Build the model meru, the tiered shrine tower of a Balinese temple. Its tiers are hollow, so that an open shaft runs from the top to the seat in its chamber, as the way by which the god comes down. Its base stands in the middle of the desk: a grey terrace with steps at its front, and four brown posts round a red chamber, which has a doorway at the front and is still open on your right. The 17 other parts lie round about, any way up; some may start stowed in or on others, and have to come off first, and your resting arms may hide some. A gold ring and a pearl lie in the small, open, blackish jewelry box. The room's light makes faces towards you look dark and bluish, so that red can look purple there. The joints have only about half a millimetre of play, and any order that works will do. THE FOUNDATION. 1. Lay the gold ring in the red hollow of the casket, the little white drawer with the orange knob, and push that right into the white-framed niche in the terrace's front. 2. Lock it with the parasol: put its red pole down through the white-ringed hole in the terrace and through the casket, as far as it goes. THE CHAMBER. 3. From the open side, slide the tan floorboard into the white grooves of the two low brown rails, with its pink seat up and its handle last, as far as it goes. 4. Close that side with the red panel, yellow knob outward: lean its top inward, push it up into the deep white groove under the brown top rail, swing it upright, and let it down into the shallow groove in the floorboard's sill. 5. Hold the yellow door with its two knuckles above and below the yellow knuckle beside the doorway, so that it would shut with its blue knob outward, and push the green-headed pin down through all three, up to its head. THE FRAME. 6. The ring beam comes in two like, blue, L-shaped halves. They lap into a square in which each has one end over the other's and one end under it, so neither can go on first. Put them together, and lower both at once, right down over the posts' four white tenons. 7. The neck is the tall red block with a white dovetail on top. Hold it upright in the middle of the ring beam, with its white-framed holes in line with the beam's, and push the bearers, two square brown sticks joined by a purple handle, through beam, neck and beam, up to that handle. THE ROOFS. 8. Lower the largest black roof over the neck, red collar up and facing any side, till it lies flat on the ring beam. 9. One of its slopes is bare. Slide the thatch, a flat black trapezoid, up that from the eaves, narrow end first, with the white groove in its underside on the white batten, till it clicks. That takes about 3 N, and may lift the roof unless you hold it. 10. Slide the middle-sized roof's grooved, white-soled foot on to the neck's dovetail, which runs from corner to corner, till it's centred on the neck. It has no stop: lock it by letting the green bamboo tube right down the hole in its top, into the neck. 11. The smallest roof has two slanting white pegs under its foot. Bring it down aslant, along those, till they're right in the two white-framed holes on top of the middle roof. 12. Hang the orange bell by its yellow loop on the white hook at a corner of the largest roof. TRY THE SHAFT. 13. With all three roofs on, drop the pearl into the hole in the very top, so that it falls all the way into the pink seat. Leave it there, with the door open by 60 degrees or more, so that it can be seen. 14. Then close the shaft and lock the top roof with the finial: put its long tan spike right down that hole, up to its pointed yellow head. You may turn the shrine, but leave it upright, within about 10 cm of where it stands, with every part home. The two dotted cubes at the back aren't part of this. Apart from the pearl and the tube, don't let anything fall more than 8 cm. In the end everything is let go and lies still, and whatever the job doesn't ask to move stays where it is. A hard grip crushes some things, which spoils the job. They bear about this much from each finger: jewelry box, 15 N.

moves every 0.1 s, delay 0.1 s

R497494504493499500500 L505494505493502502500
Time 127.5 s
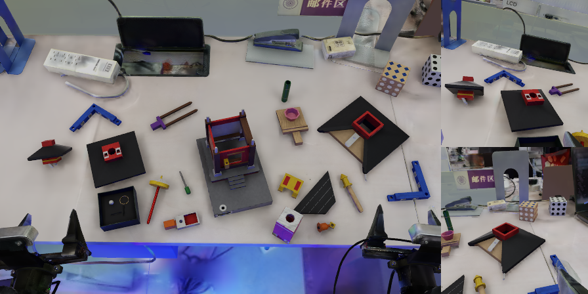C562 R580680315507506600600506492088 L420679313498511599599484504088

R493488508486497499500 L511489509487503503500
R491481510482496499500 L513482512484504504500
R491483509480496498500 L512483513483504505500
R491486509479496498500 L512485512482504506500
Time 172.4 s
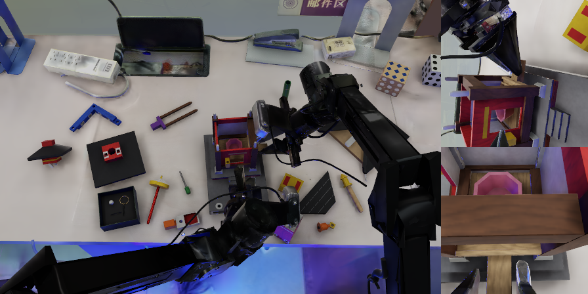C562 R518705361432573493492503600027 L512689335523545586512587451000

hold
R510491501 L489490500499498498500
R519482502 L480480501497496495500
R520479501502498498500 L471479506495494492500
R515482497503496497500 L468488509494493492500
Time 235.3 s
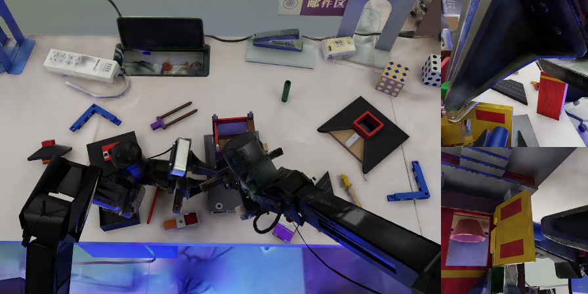C562 R500692347469572563410501455014 L499697339600499491491501400021

hold
R497497500
R498497500
R498497500
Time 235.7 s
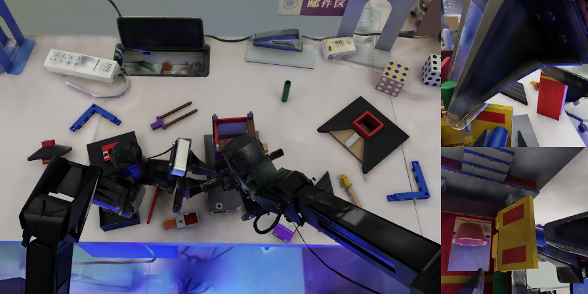C562 R500692347469572563410501456020 L499697339600499491491501400021

R498498500
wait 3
R503490492
R507482484
R514474484499503501500
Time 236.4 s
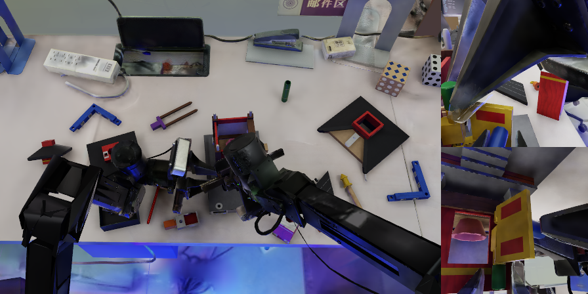C562 R500688345468570563411499455020 L499697339600499491491501400021

R520473489496507502500
R516483494497506501500
R519490502495510505500
R524495508493514507500
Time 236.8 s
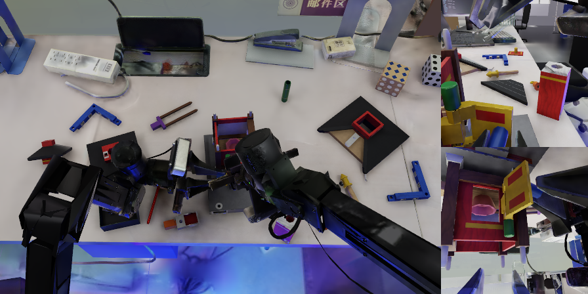C562 R505680342469571563408494462020 L499697339600499491491501400021

R528494511492517510500
R526495511493516511500
R525499509492516512500 L488500501
R525501509492516512500 L476500502
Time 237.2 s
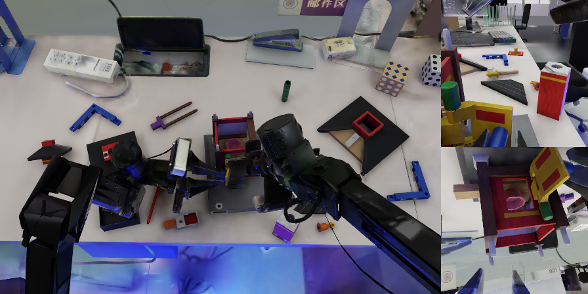C562 R516678347474573564403479484020 L498697339600499491491501400021

R522501507493515511500 L469492508499498500500
R519502505494513509500 L471483512498497500500
R516503504495511508500 L475479513499497500500
R516504503495510508500 L480479519499494501500
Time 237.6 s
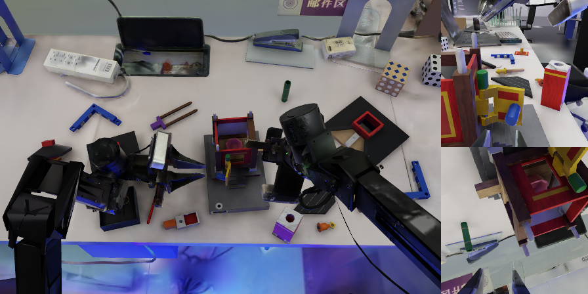C562 R524677350476574563406467503020 L486693343600499495495501400021

R517504503495511508500 L484481526497490501500
R517504503495511508500 L485482532496488501500
R510504501497507505500 L490490521497491501500
R511505500496507505500 L488494522497491502500
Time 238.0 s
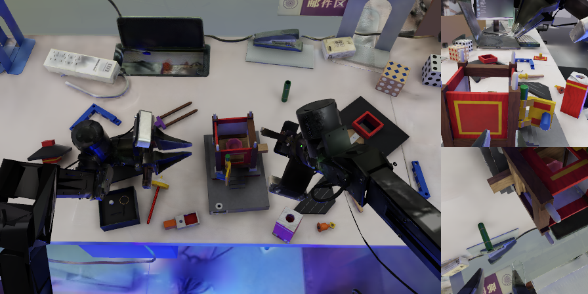C562 R530678352478574563410459516020 L481687353600500508508497400021

R514504502496509507500 L484495527497489503500
R517504503496511508500 L480494532497487503500
R517505502495511508505 L477496532497486503507
R517505502495512509505 L476498530497486504507
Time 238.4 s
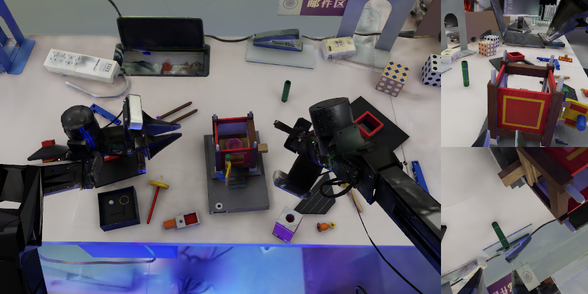C562 R535679353479575563417453529021 L474685363597504523523494403023

R516505501496511509500 L477499528497487504505
R516505500496511509500 L475500527497487505505
R517504501496512509500 L473502526496487506500
R516504502496511508500 L473501523496488506500
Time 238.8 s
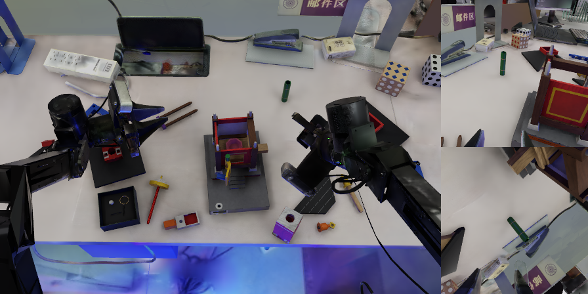C562 R542681354481576562428446543024 L465686374591512539540492409031

R515505501496511509500 L472502521496488506500
R516506500496511510500 L470504520496488507500
R515505500497511509500 L471503518496489507500
R515504500497511509505 L469504515496490507508
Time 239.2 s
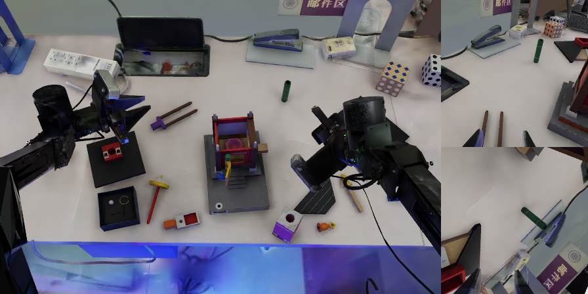C562 R549682355482576562441441555024 L454688382583522552555491417031

R516504500496512509506 L467505514495489508508
R515504499497511509500 L469504512496490508500
R515505498497511509500 L468505508495491508500
R516505498496511510500 L466506506494491509500
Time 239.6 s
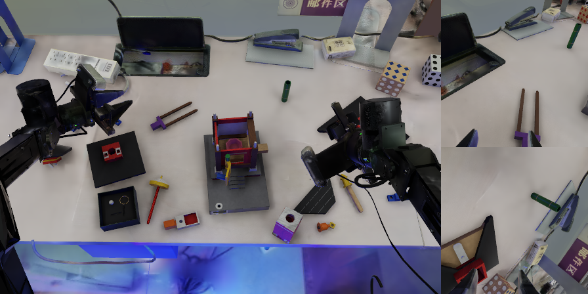C562 R555683355484576562456438565030 L442691387573533560566492425038

R515504499497510509500 L468505505494491508500
R514505498497511509500 L467505502494492509500
R514506497497511510500 L466507499493493510500
R514505498497511509500 L467506498493493509500
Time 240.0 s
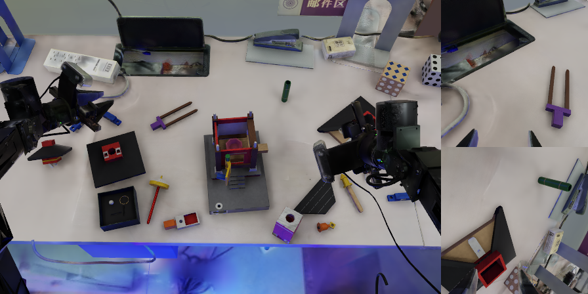C562 R561685355485577562473436572030 L429695388561547564575494434038

R514504498497511509505 L467508495493493509500
R514504497497511510505 L467510492492494509500
R514504497498510510500 L468510491492495509500
R513505497498510509500 L470514490492496509500
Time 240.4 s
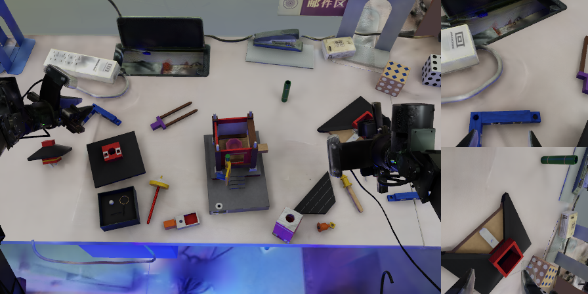C562 R568686354486577562491436577034 L416699386548560564581498441038

R513505497498511509500 L472520488491496508500
R513505497498511510500 L472525487490496508500
R516505496497513512500 L484527496493497505500
R518505495497515513500 L497527506496499503500
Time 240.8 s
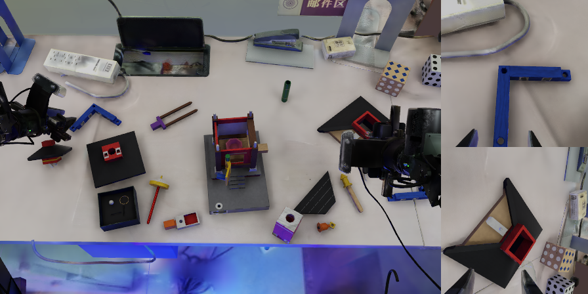C562 R574688353487577563510438578034 L406707382538571560584500446038

R520506493497516514505 L503517507
R520507493497516514505 L503504504
R519507493498517514500 L501496503
R518507493498517514500 L499497502
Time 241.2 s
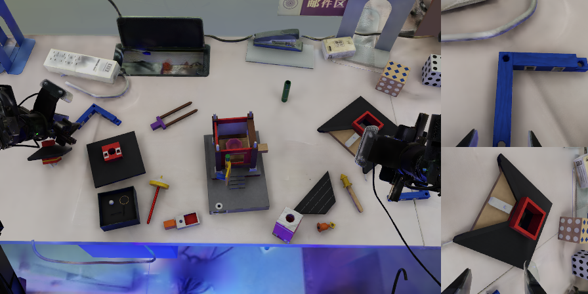C562 R582690350488577563536444575038 L407712384538572558584500445038

R518506493498516515500 L499497501
R518506492498516515500 L499497501
R517507491499516515500 L500498501
R517507491499516514500
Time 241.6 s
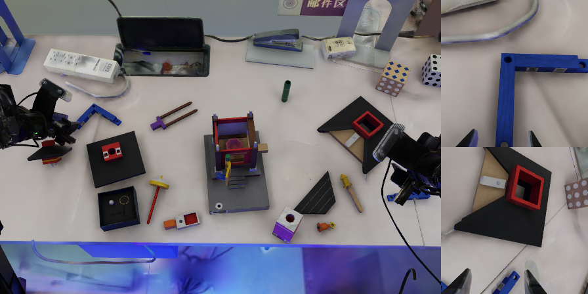C562 R590692347490576564560454565039 L407711384537572558584501446038

R517507491499516514500
R516507491499517515500
R516508490499517515500
R516508490500516515500
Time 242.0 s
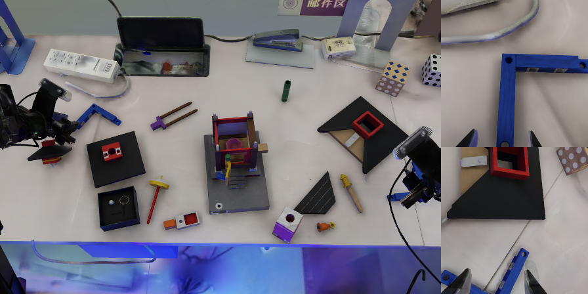C562 R598695344492576565580466550038 L407711384537572558584501446038

R515509490500516515500
R514510490500516515500
R514513489500516515500
R514516489500516515500
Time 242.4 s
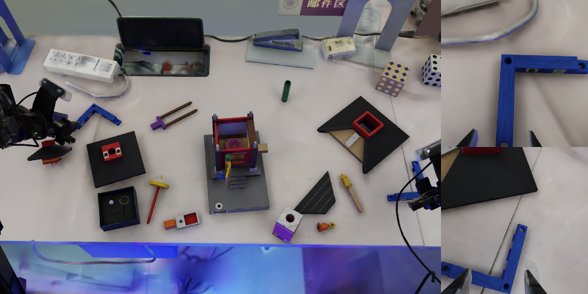C562 R605699339494575566593481531038 L407711384538572558584500446038

R512517490501515514500
R510516492501513512500
R507513495501510510500
R503511500501506507500
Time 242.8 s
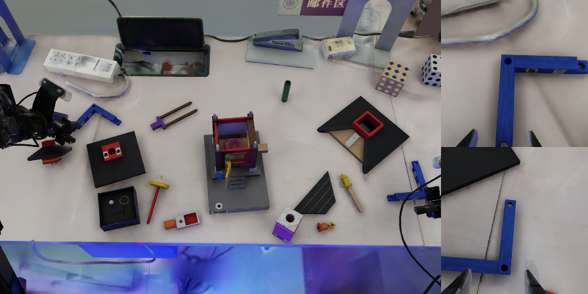C562 R609705336496574568599494513038 L407711384538572558584500446038

R500510504501503505500
R499509505501502504500
R499508504500501503500
R498508504500501503500
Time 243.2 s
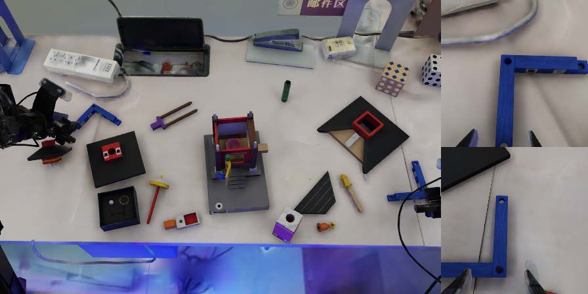C562 R610708337496573568600498509039 L407711384538572558584500446038

R498508504
R498508504500501502500
R498506501
R498504500
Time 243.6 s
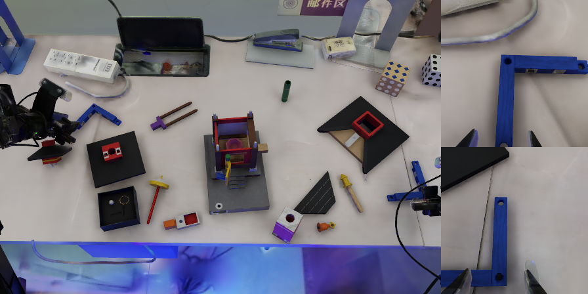C562 R610710338495573568600499508038 L407711384538572558584500445038

R499503499
R499503499
R499503499
R499503499
R499502499
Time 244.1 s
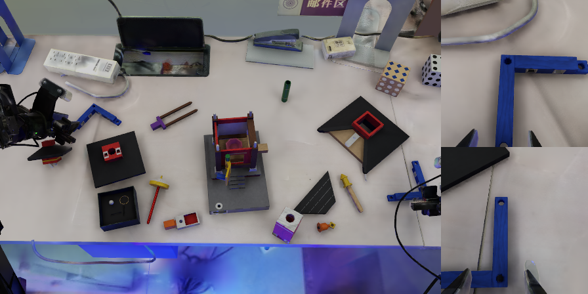C562 R610710338495573568600500507038 L407711384538572558584500445038

hold
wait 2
L503505505
L506509509
L506511510
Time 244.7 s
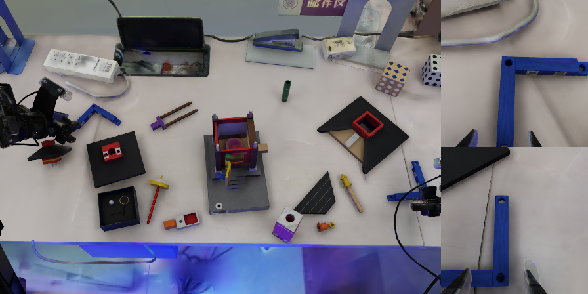C562 R610710338495573568600500507038 L408712386538571559584500445038

L505511508
L502509507
L499509506
L500509505
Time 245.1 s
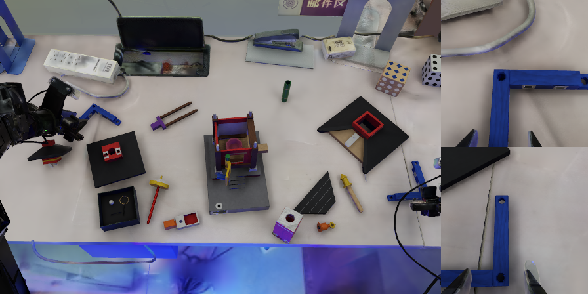C562 R610710338495573568600500507039 L411715388539571559583500445038

L499507503
L499506504
L499507505
L500508504
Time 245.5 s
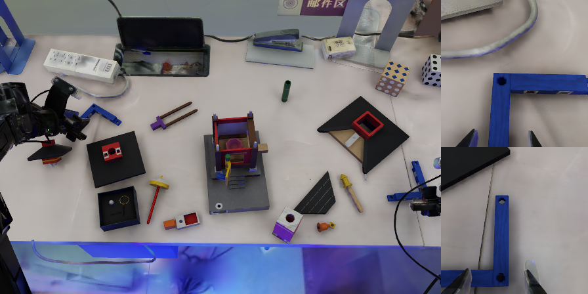C562 R610710338495573568600500507039 L411716390539571559583500445038

L499506502
L498504502
L497503501499499502467
L497504500499499501467
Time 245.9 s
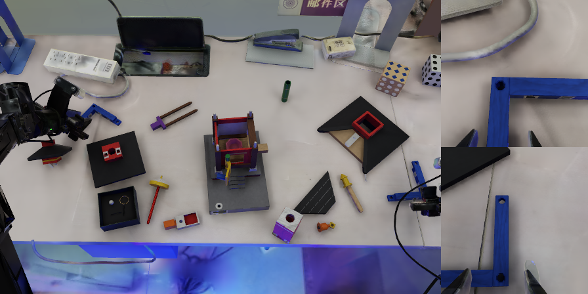C562 R610710338495573568600500507039 L412717390539571559583500445025

L497504500499499501481
L497504500499499501493
L498504499499499501494
L498504499499499501494
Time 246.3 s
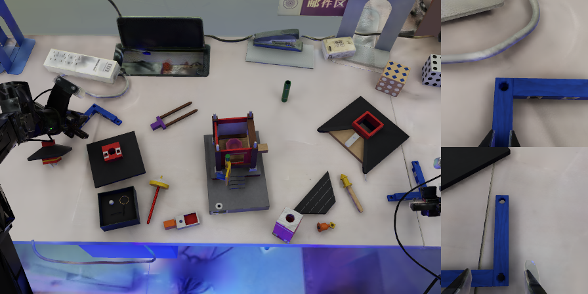C562 R610711338495573568600500507039 L412717390539571559583500445013

L498504499
L498504499
L498503499
L498503499
L498503499
L498503499
L498503499
L498503499
L498502499
L499502499
L498503499
L498502499
L499502499
L499491499
L498480499
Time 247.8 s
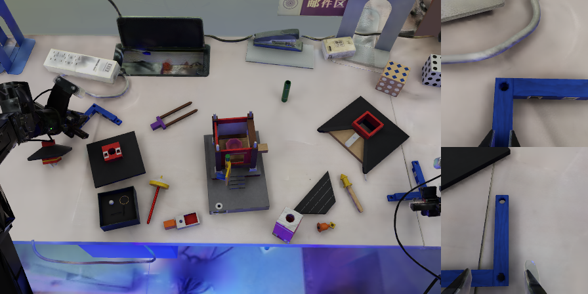C562 R610711338495573568600500507039 L412717391538571559584500445013

L493469495495495496490
L490459493493492491490
L491458493493489487490
L493465491493489486490
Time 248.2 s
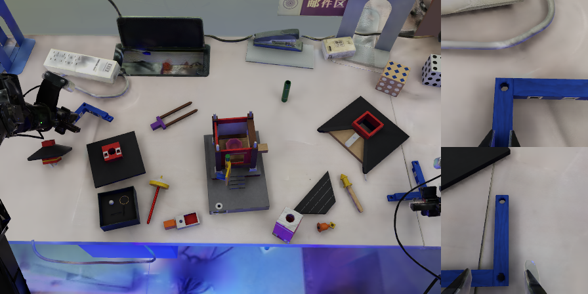C562 R610711338495573568600500507039 L405709388534576555590492456013

L496474490492489484490
L496476490492488484490
L497477491493488484490
L498478491493488484490
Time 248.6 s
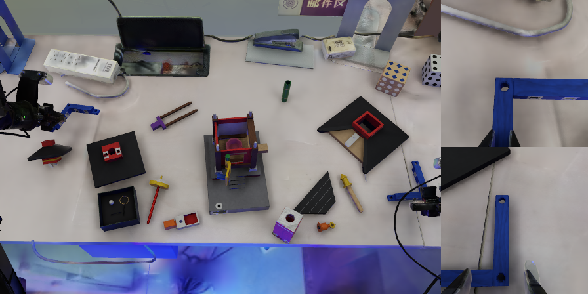C562 R610711338495573568600500507039 L400706383534579550594474477013

L498478491494488484490
L497479491494488484490
L498479491493487484490
L498479492494487484490
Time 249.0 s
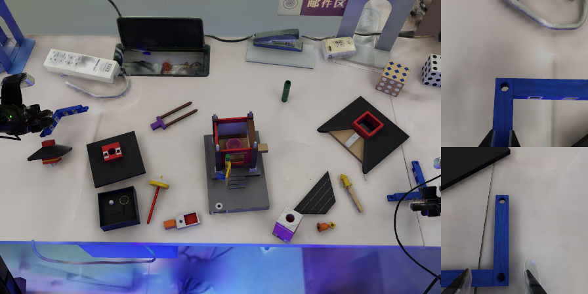C562 R610711338495573568600500507039 L396705378536581546591460499013

L499482491493487484490
L498482491493487484490
L499482492494487484490
L499484491493487484490
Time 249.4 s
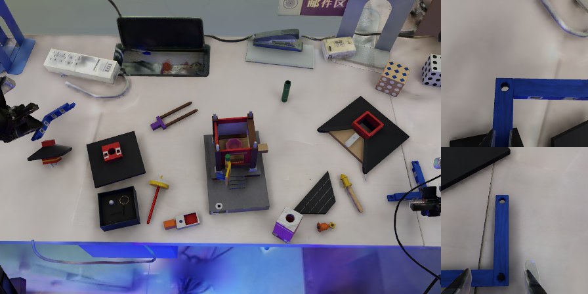C562 R610711338495573568600500507039 L392703374539582543583449522013

L500485491493487484490
L500484491493486484490
L500485491493486485490
L499484492493486485490
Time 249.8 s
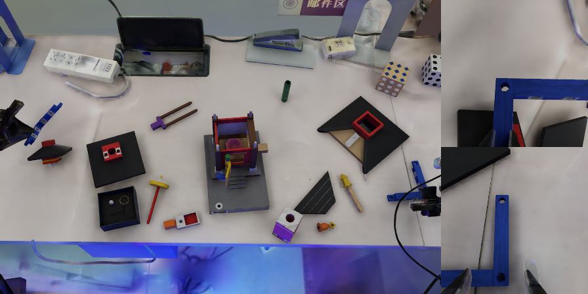C562 R610711338495573568600500507039 L389702369541582540569444545013

L499484492493486485490
L500484491493486484490
L501485491493486484490
L501485492493486484490
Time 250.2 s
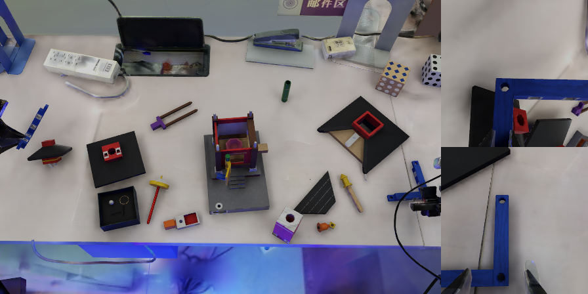C562 R610711338495573568600500507039 L385701364544582537551443565013

L501484492493485485490
L501484492493485485490
L500483492493485485490
L500483492493485485490
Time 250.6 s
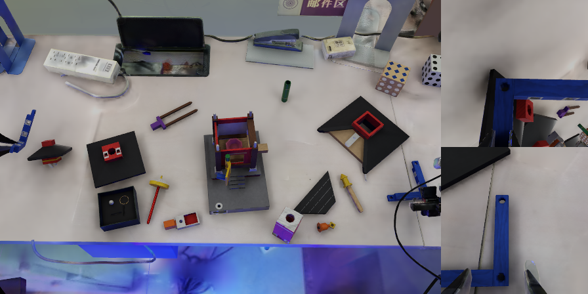C562 R610711338495573568600500507039 L383699359547581535530448580013

L501484492493485485490
L502485492493485485490
L502484493493485485490
L501485493493485485490
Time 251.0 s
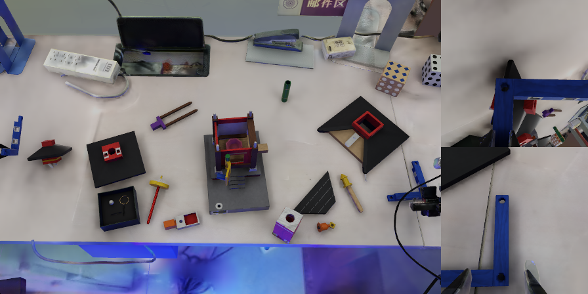C562 R610711338495573568600500507039 L380698355551579533507458590013

L501485493492485485490
L501486493492484485490
L502486493492484485490
L502487493493484485490
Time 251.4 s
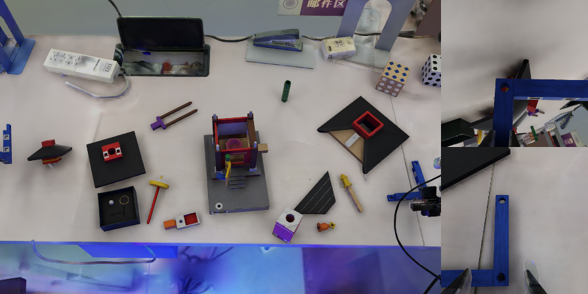C562 R610711338495573568600500507039 L378697350554578532484471595013

L502490493492484485490
L502493493492484485490
L502497493492484485490
L502500494493485485490
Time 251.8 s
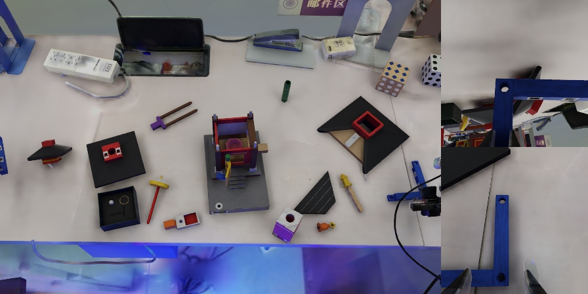C562 R610711338495573568600500507039 L376699346557575532464488592013

L503497499496489489490
L505497503500493492490
L506497505503496494490
L505497506503497495490
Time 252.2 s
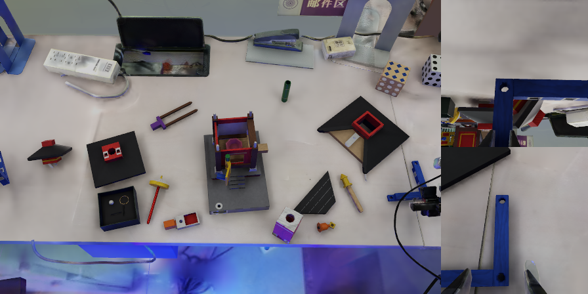C562 R610711338495573568600500507039 L376703343560574532455498589013

L504495506504497495490
L504496506503497495490
L504496505503497495490
L504496505503497496490
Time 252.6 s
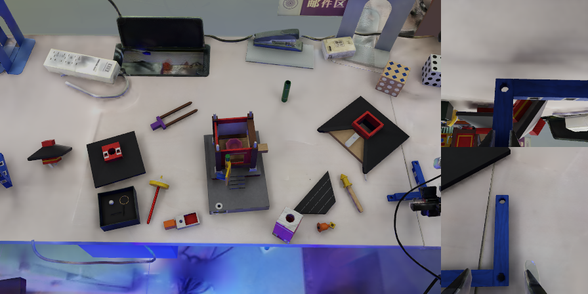C562 R610711338495573568600500507039 L376706343560574532453500589013

L504493506504498496490
L503490507504498496490
L503489506504498496490
L504489506504498496490
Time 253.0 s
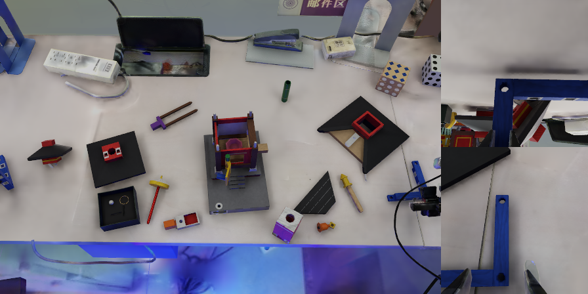C562 R610711338495573568600500507039 L376707343560573532453500588013

L504488506504498496490
L504488506504499496490
L504490505504499497490
L503494503502499498490
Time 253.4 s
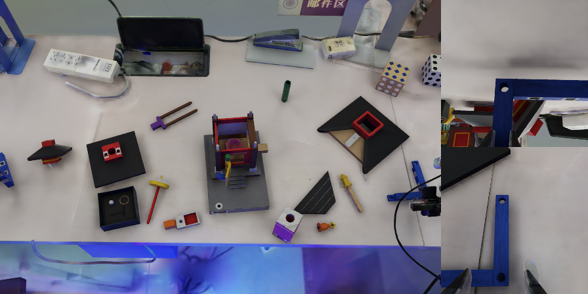C562 R610711338495573568600500507039 L376705344562571534452499588014

L501496501
L500496501
L500497501
hold
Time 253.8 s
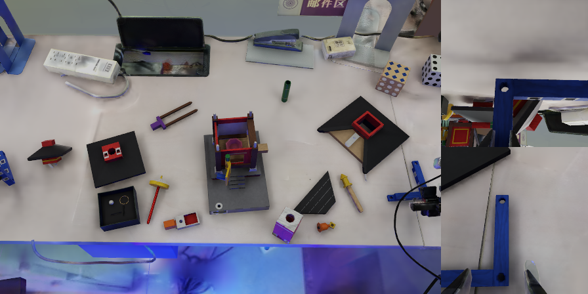C562 R610711338495573568600500507039 L377705345562570535451499587014

hold
hold
L501504500
L502507500
L502509501
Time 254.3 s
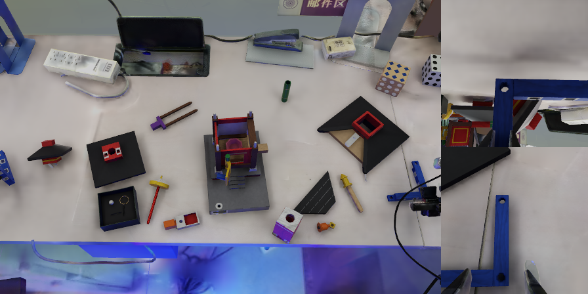C562 R610711338495573568600500507039 L377705344562570535451500587014

L501509502
L501509502
L501508501500501500490
L500508500
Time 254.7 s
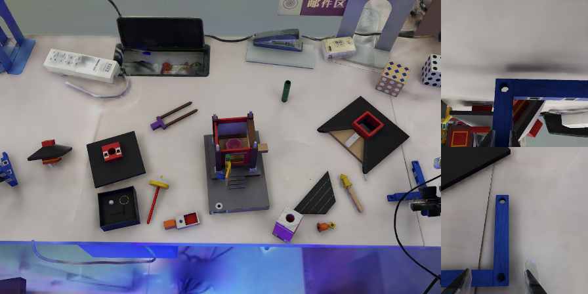C562 R610711338495573568600500507039 L377707345562570536451499587014

L500509500
L500508500
L500507500
L500506500
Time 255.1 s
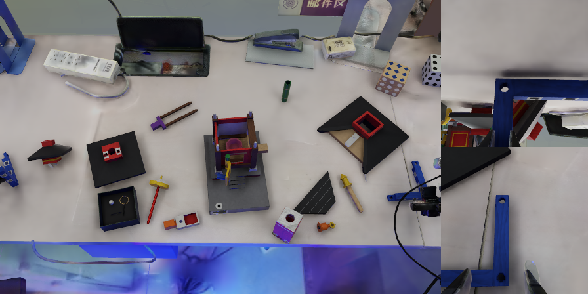C562 R610711338495573568600500507039 L377708345562570535451499587014

L500506500
L501505500
L500505500
L500504500
L500502500
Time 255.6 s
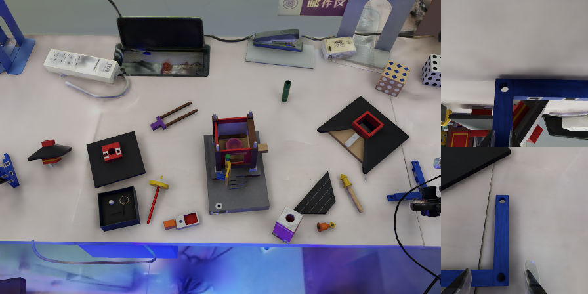C562 R610711338495573568600500507039 L377709345562570535452499587014

hold
L500501500500500500514
L500501500500500500514
L500501500500500500511
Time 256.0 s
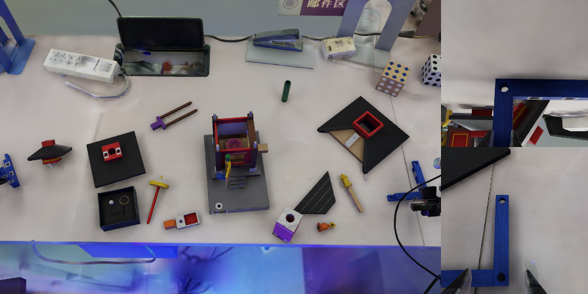C562 R610711338495573568600500507039 L377709345562570535452499588025

hold
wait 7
L493492495
L485484491
L479471487500501502500
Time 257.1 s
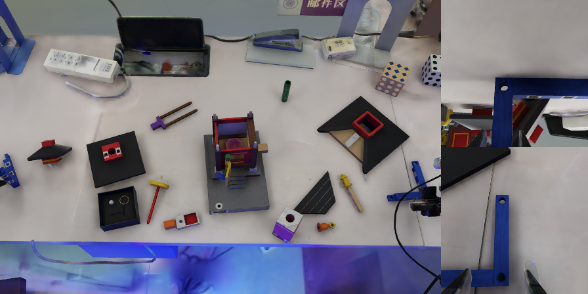C562 R610711338495573568600500507039 L375707344562570536452498587026

L479463485501502504500
L490467491503507509500
L499475497504511513500
L503481502506513517500
